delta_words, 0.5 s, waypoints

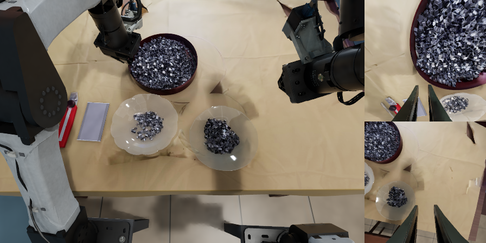R 210 356 241, -6 88 47, 96 -8 28, 31. L -166 474 400, 1 100 9, 94 2 -34, 19. Camera 549, -2 92 40, 100 2 0

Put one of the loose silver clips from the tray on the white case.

R right 0 ccw 1 open 1 L right 25 down 9 away 12 tipaway 3 cw 2 tipright 3 close 1
